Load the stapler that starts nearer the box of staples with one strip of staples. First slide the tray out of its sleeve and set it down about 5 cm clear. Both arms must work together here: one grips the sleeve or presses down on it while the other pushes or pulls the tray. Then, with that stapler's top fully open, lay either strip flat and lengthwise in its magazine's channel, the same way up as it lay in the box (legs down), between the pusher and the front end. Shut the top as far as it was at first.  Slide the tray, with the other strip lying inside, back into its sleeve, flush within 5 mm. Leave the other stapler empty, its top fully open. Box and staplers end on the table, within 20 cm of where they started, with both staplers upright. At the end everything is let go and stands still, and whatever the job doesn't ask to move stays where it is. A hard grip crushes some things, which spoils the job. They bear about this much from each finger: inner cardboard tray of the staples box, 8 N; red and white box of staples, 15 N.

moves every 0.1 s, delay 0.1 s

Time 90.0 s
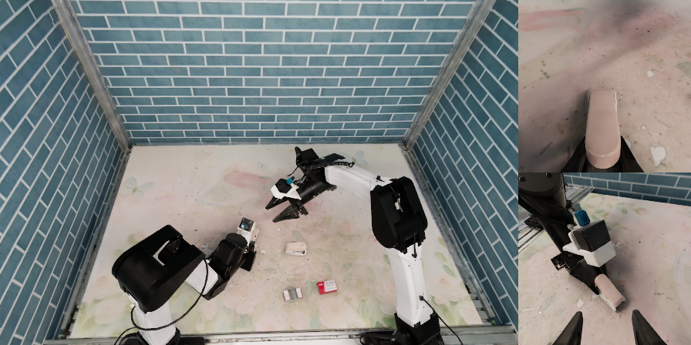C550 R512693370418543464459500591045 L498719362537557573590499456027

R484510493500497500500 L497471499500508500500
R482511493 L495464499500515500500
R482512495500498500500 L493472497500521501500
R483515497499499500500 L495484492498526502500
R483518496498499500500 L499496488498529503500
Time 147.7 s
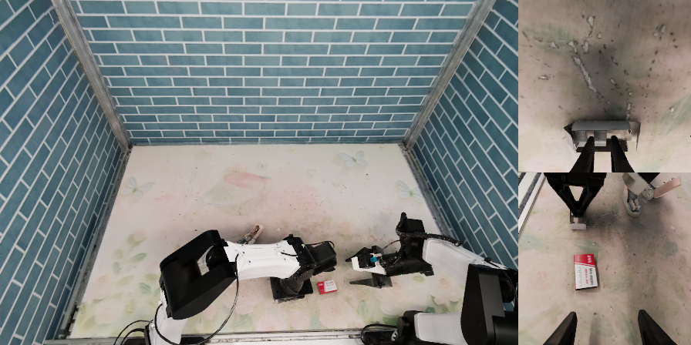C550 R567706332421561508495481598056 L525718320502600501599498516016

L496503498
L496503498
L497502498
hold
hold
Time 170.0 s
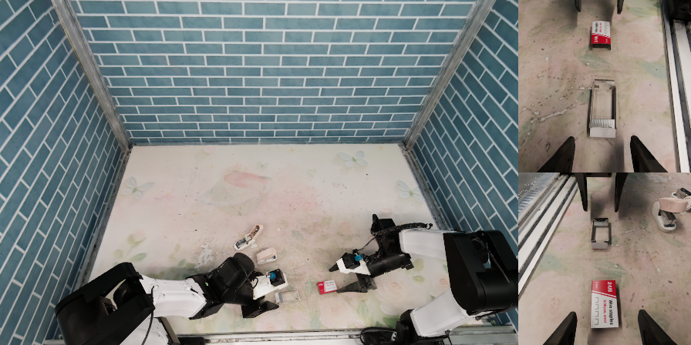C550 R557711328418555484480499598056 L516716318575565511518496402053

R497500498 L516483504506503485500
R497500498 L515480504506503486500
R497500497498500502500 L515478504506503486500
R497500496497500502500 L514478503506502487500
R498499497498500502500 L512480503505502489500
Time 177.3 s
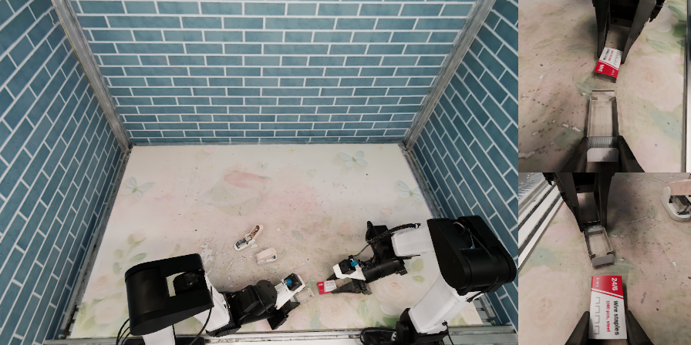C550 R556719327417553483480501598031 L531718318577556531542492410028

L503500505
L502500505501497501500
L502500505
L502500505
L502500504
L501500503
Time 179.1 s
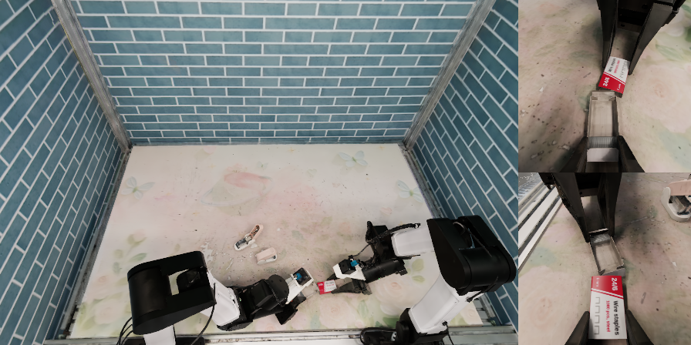C550 R556719327417553483480501598031 L536718321573559533546494411028

L505501500498502502500
L506501500498502502500
L506501499498502501500
L505501498
L503501497
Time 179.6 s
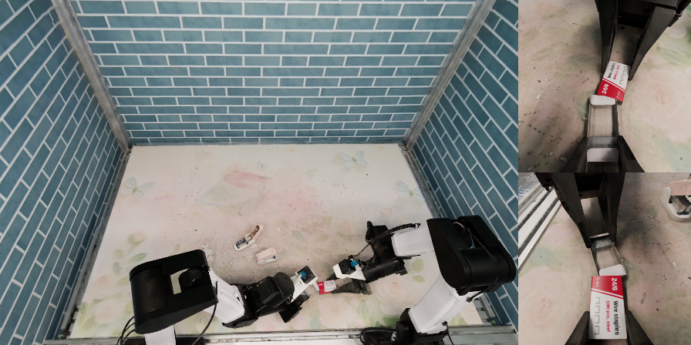C550 R556719327417553483480501598031 L538718322572561533546494411028

L502501497
L501501497
L501501497
L501501497
L501501497
L501501497
L500501498
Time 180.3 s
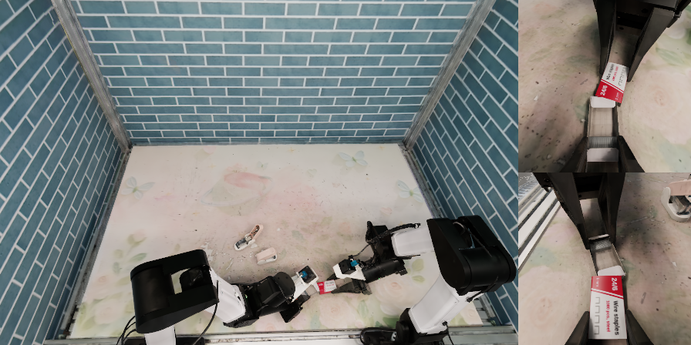C550 R556719327417553483480501598031 L538718321573561532545493411028

L500501498
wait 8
L498502501502501499500
L498502502504502498500
L497502502506504497500
L497501502507505497500
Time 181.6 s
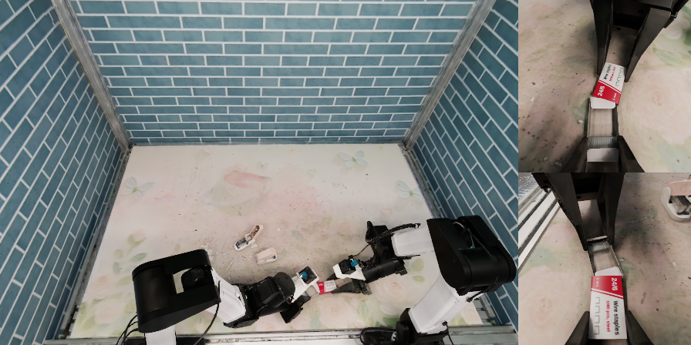C550 R556719327417553483480501598031 L539718321574559532544494410028

L498500501506507498500
L498500502506507500500
L498499502505508500500
L498499502504508500500
L499499502504508499500
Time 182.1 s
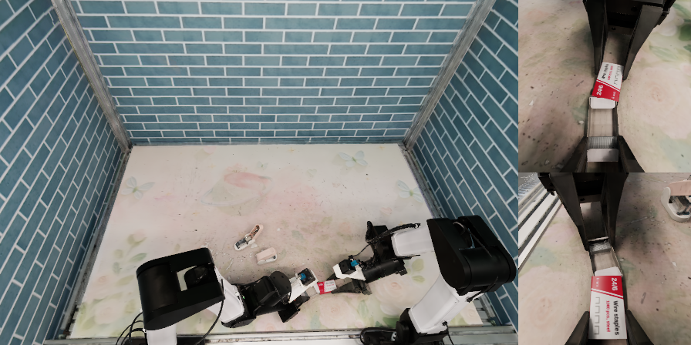C550 R556719327417553483480501598031 L538719321576558529538496407028

L499499502503507499500
L500499502503505499500
L500499501503504499500
L500499501503503499500
L500498501503503499500
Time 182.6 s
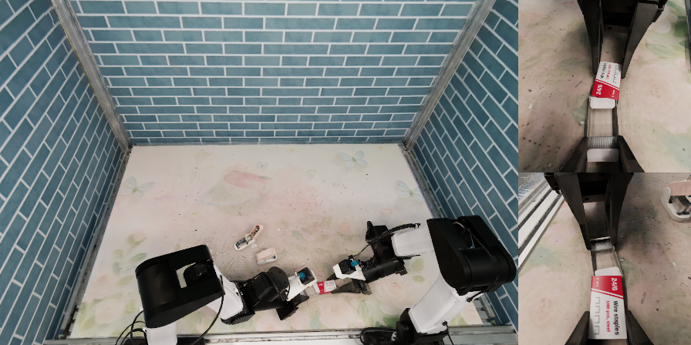C550 R556719327417553483480501598031 L538719322577558526534496406028

L500498501503502499500
L500498501503502499500
L500498500
L501498500
hold
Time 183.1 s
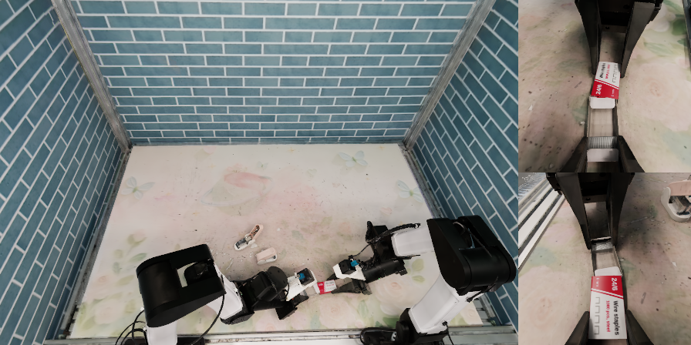C550 R556719327417553483480501598031 L538719322578557525532499405028

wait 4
L500497499499499500500
L500496498498498501500
L500496498498498501500
L500496497498498501500
L500497496
L500497497499498501500
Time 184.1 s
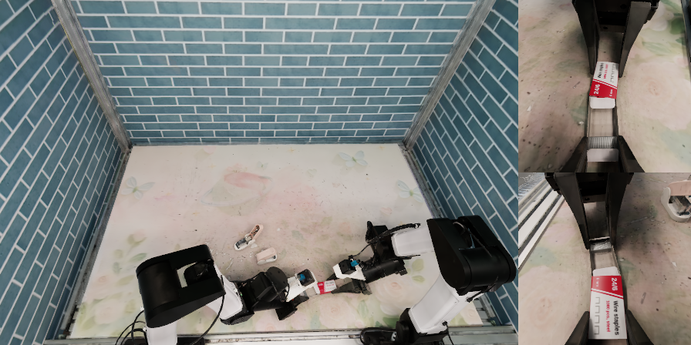C550 R556719327417553483480501598031 L538719321578557525531499405028

L500497499
L500497501499499501500
L501497502499501501500
L501497502498502501500
L502497502498504501500
L503497501499505501500
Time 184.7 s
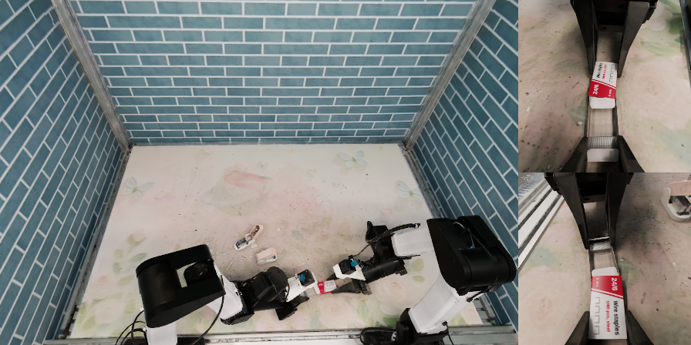C550 R556719327417553483480501598031 L538719321579557523529499404028

L504497502499505501500
L504497502499505501500
L504497502499504501500
L503497501
L503498500
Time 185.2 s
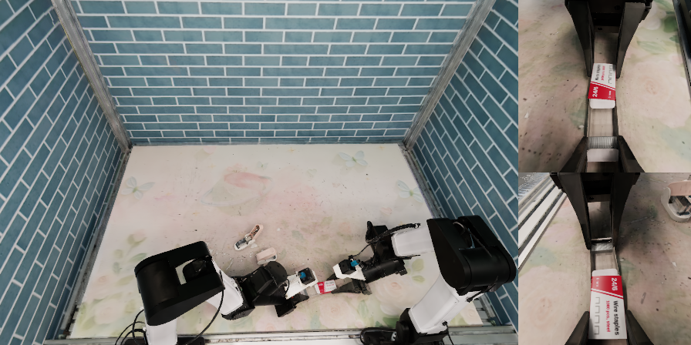C550 R556719327417553483480501598031 L538719322579558519524499403028

L503498500
L503498500
L502498500
L501498500
L501498500
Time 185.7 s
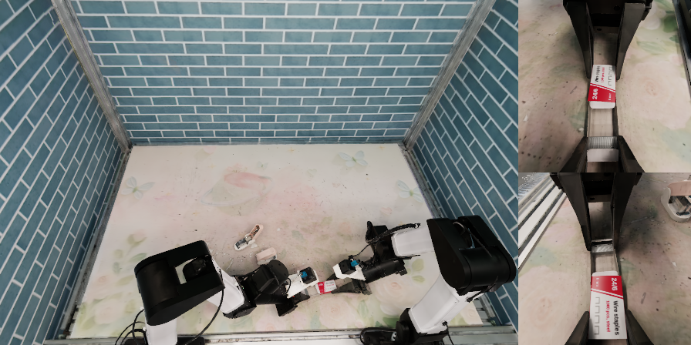C550 R556719327417553483480501598031 L539718322579559518524498403028

L500498499
hold
hold
hold
hold
hold
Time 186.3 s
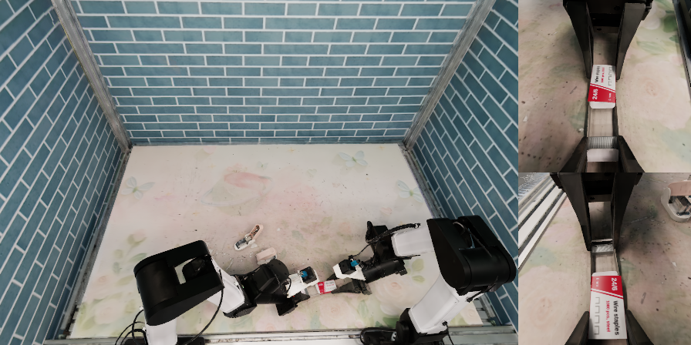C550 R556719327417553483480501598031 L539718322579559518524498403028

hold
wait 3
L501499501500501499500
L502499502501503499500
L505499503501505499500
L507499503501507499500
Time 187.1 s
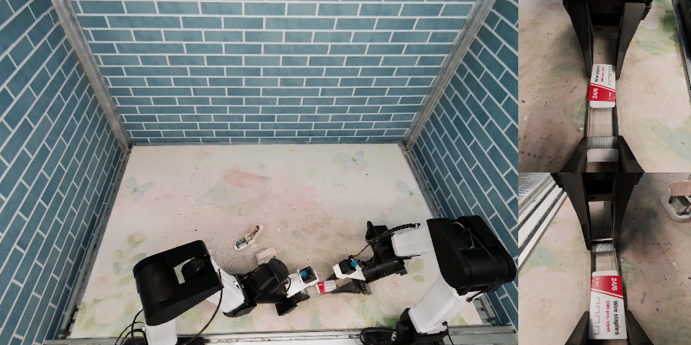C550 R556719327417553483480501598031 L539718322579559517523497403028

L511499503501506499500
L514500503502506498500
L515500502502504498500
L515500502502503497500
L515500503502502497500
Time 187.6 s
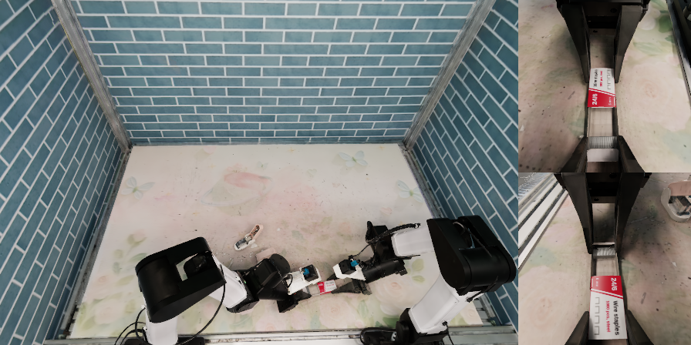C550 R556719327417553483480501598031 L541718323580559513518497402028

L516501504502502497500
L515500504502502497500
L511500503502501498500
L508500502
L507500502
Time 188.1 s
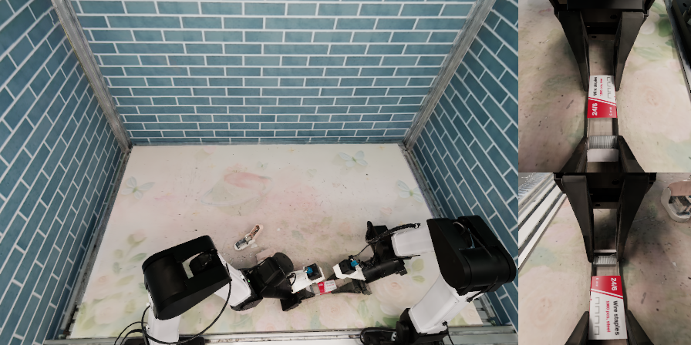C550 R556719327417553483480501598031 L543718323581558512517497402028

L507500502
L508500502
L507500502
L504500501
hold
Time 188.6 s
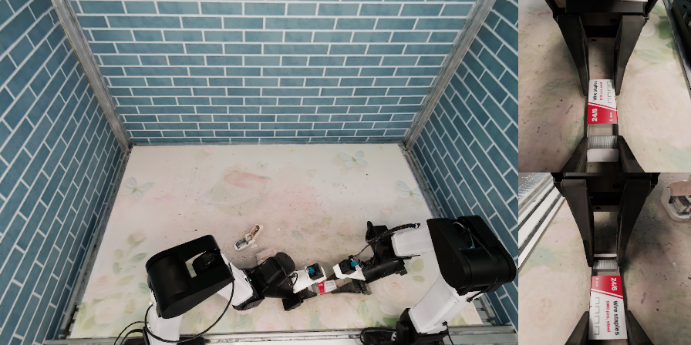C550 R556719327417553483480501598031 L545719324581557512517497401028

hold
hold
hold
hold
L500500500500500500508
L500500501500500500508
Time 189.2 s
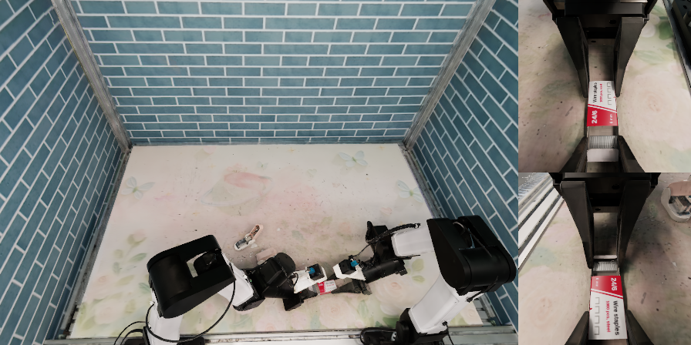C550 R556719327417553483480501598031 L545718324582557513517498401030

L499501501500500500506
L497503501
L496504501
L496505500
L490505500
L485505499499499501500
L481505498500498500500
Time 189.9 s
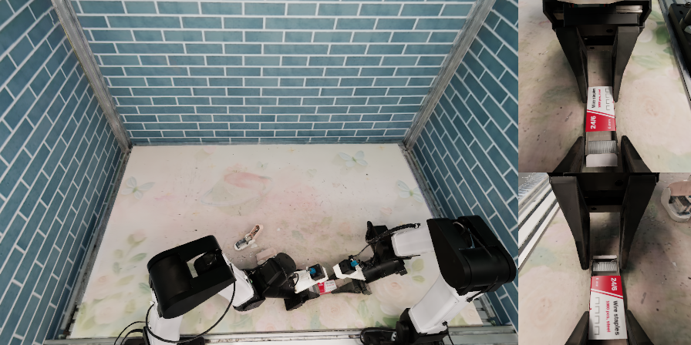C550 R556719327417553483480501598031 L545718323582555512516499401035

L483503499
L487497501
L487497501
L485497501
L485497500500498499500
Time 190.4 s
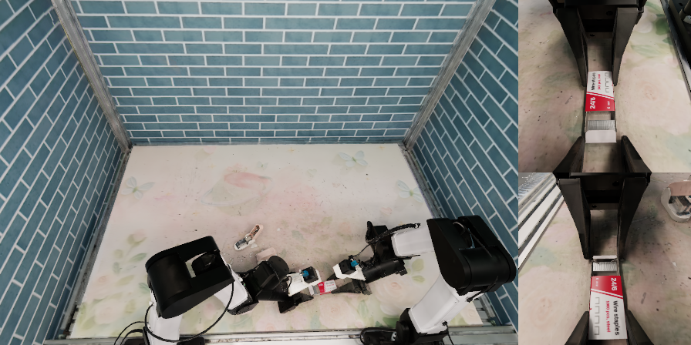C550 R556719327417553483480501598031 L541719323582555513517499401035

L486497499
L488497499
L491497500
L493497501
L494497501
